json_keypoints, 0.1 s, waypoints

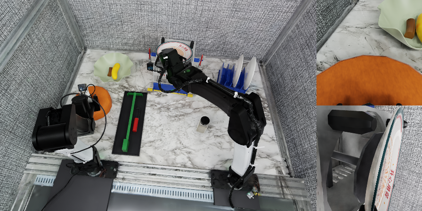R 458 -5 237, 87 2 -49, 49 3 87, 5. L 332 404 74, 87 26 -42, 29 -96 -1, 50. Camera -161 22 871, 51 3 -86, 9 -100 1
{"right": {"points": [353.6, -7.3, 295.0, 452.4, -5.6, 225.8, 464.5, -4.8, 247.5]}, "left": {"points": [227.9, 372.1, 124.5, 342.2, 370.3, 74.0, 322.1, 437.3, 74.4]}}

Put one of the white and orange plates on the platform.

{"right": {"points": [368.4, -8.1, 297.5, 475.0, -9.3, 241.4, 482.8, -9.5, 259.9]}, "left": {"points": [227.2, 373.2, 123.7, 341.5, 370.5, 73.4, 321.8, 437.6, 73.4]}}
